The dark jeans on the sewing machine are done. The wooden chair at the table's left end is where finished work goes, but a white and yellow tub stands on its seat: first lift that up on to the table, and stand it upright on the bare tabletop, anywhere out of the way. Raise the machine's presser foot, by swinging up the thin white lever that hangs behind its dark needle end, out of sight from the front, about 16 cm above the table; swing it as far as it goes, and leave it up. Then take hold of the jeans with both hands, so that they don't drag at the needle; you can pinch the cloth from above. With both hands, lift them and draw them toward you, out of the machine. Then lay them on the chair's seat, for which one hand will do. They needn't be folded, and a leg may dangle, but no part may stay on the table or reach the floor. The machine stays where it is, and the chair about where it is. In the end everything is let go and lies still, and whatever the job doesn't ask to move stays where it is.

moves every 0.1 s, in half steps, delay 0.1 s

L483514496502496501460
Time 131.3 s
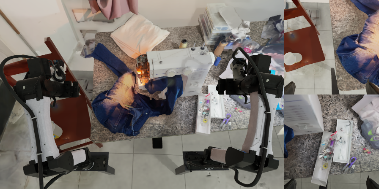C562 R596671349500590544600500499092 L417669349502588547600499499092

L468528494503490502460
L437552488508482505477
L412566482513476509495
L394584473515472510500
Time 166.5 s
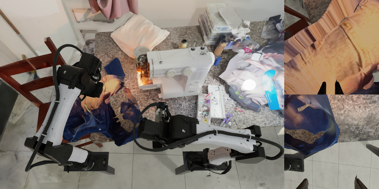C562 R513683304477591535597523503060 L441677350495596529596512475010

R586474515533434467500 L371452501513526513491
R565480513528448471500 L372446492516514512491
R549488512523458475500 L372442485519502512491
R527494513517472480500 L376440475520490510491
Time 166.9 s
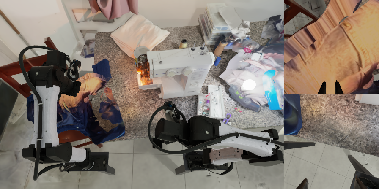C562 R527679305477589539594509533060 L418672350491594532595518473010

R517496511514482485500 L376440468521480509491
R508498510511488490500 L386450467521472504491
R506498509510492492500 L395462468522466502491
R507498507507494493500 L420472477522454495491
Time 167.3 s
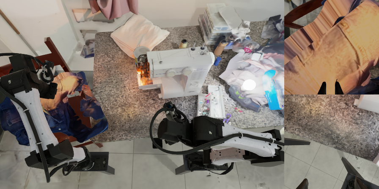C562 R529679306478589541591504540060 L396667344482592535597522493010

R507496507508496495500 L437478483524444489491
R506496506505496496500 L450486485524436482491
R502498504 L450490489527428477491
L448498493528422475491
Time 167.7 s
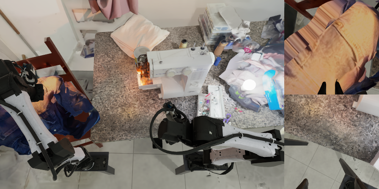C562 R530679307479588543591501542060 L384666340474590535595519523010

L443508489526420474491
L439518487522418474491
L435524490520416472491
L429526495520416472491
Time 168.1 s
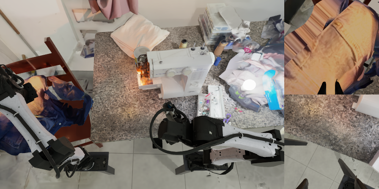C562 R530679307480588543590500543060 L376667337470589534580504560010

L426528497520416472491
L403540500517418473491
L381548507516420475491
L360556522516424479491
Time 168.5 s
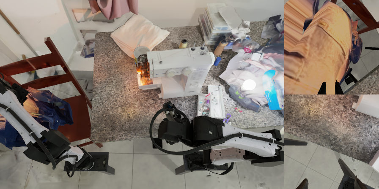C562 R530679307480588543590500543060 L364675336470592526547490588010

L352556534518428483491
L366562542518432487491
L381570545518436487491
L410584552515450488491
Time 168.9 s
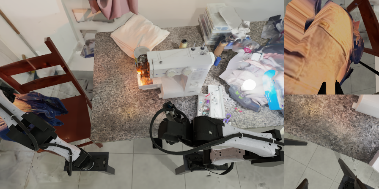C562 R530679307480588543590500543060 L342690341473595519511484598010

L429596555511464490491
L454606554510474492491
L474618552506480490491
L493632541503484485491
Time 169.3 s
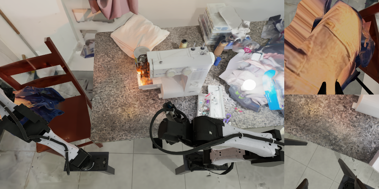C562 R530679307480588543590500543060 L330707349473594519492478597010

L507642538501488484491
L516654522497492479491
L521650518496496481491
L520634517499498487491
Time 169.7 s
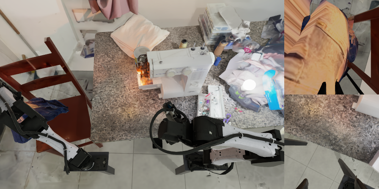C562 R530679307480588543590500543060 L329728353475596516484480597010

L516622515501500491491
L519622507501502491491
L521628504499502490491
L523626501498502489491
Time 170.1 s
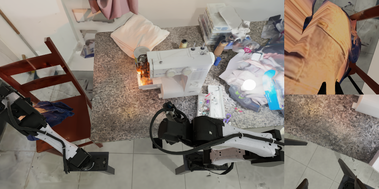C562 R530679307480588543590500543060 L329748354476596516483480596010

L526624500498502489491
L527622498498502489491
L532624494496502488491
L536622492496502488491
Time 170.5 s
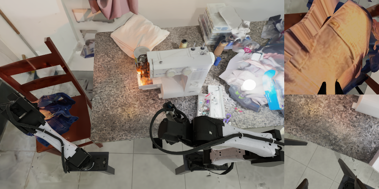C562 R530679307480588543590500543060 L330765354477596516482480596010

L536622492496504488491
L540616490497504486491
L544610488497504486491
L546604487499504487491
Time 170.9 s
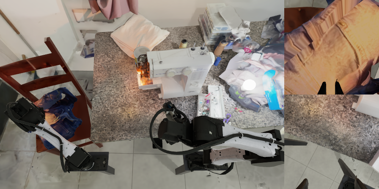C562 R530679307480588543590500543060 L331780353477596515481481596010

L549602486499504487491
L552596486497506486491
L552592486497506486491
L550572489497508486491
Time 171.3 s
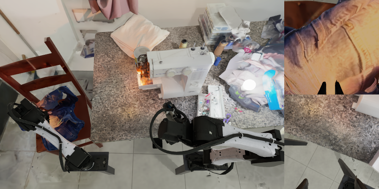C562 R530679307480588543590500543060 L332791351476596515480480596010

L547558490495508485491
L544546490495508485491
L541544491497506486491
L541544491497506486491
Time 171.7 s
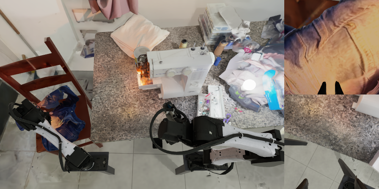C562 R530679307480588543590500543060 L333793351476596515480480596010

L541544491497506486491
L539540492497506486491
L530526493498504489491
L516512494500502493491
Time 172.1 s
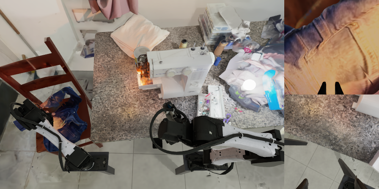C562 R530679307480588543590500543060 L336798351479597514482482597010

L509504497
L507504497
L504502498
hold
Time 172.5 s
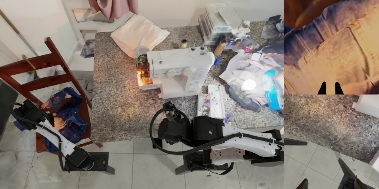C562 R530679307480588543590500543060 L338798351481597515482482597010

hold
hold
hold
hold
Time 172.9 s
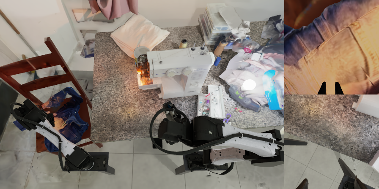C562 R530679307480588543590500543060 L338799351482597515482482597010

hold
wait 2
L499500502500500500540
L499500502500500500540
L494498501499500502528
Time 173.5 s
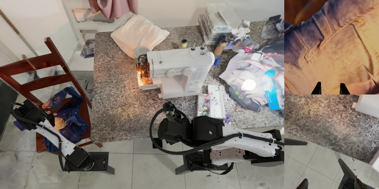C562 R530679307480588543590500543060 L339799351484598515482482597035

L490498501
L489498498498498506500
L488496500
L491498499
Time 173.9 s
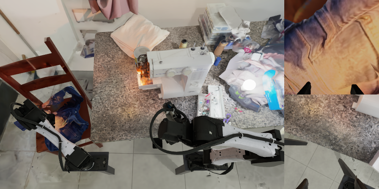C562 R530679307480588543590500543060 L340799351484598515483482597050

L494498498
L494498498
L495498497
L495498497
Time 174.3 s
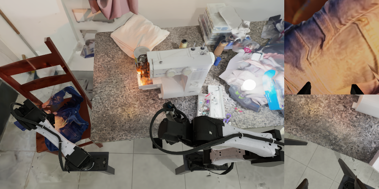C562 R530679307480588543590500543060 L339799351483597516483481597050

L498498496
L503476495
L508456491
L517408480
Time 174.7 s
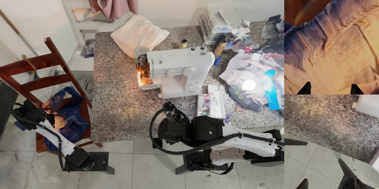C562 R530679307480588543590500543060 L340799350483598514482483597050

L516360479
L513324475506500506500
L508314472509502508500
L510334462507502507500
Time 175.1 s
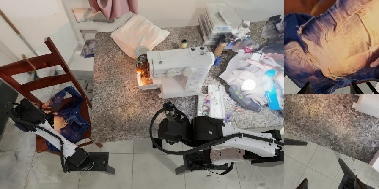C562 R530679307480588543590500543060 L346782344486598512482485597050

L511358457506502506500
L509394463507502504500
L508416472505502503500
L505446484
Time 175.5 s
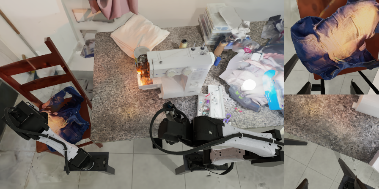C562 R530679307480588543590500543060 L348762338483598513482484597050

L502464494
L499476497
L499478497
L499476497
L499476497
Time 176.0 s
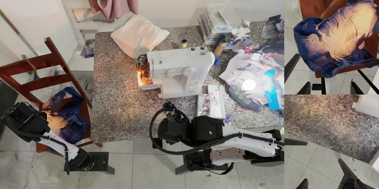C562 R530679307480588543590500543060 L349759337483598513482484597050

L498478499506502502500
L499486502
L502496501
hold
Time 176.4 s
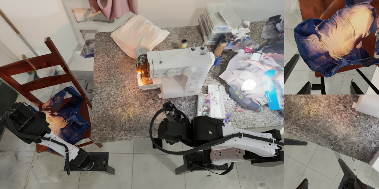C562 R530679307480588543590500543060 L348756336482597515483482597050

hold
hold
hold
hold
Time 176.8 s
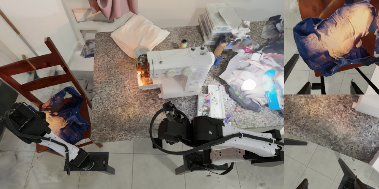C562 R530679307480588543590500543060 L349756337483597516484482597050

hold
hold
hold
hold
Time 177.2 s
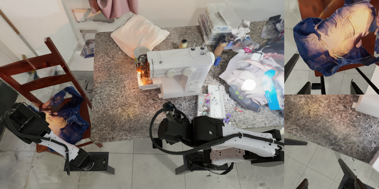C562 R530679307480588543590500543060 L349756337483597515483482597050

hold
hold
hold
hold
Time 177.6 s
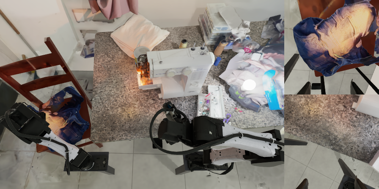C562 R530679307480588543590500543060 L349756337483597515483482597050

hold
hold
hold
hold
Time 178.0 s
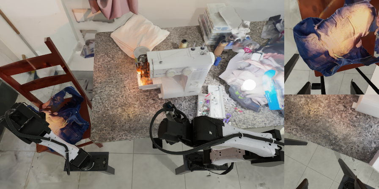C562 R530679307480588543590500543060 L349756337483597515483482597050

done
